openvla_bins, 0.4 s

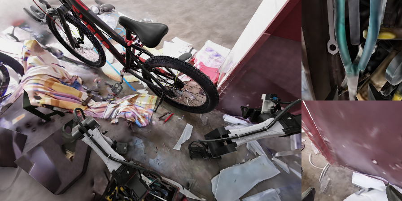R 536 42 680, 8 -43 90, 100 7 -6, 92. L -70 413 691, 12 55 82, -43 78 -46, 39. Camera 916, 0 -51 -86

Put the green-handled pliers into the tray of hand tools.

128 128 128 128 128 128 255 144 88 82 118 141 107 125
